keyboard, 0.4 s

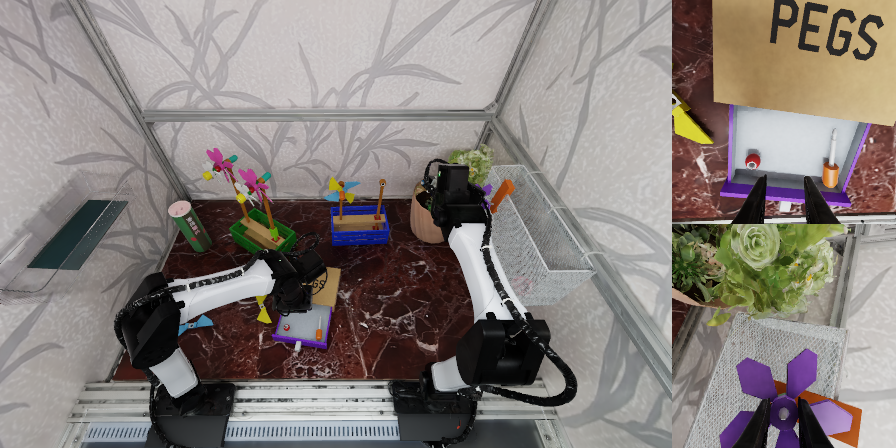R 358 533 534, 68 41 61, 31 -91 26, 21. L -113 781 348, 3 99 12, 100 -3 0, 24. Camera 878, 0 76 65, 100 0 0

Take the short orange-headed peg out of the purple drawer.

R> x21 L> d29 f12 s1 k2 e2 l2 x1
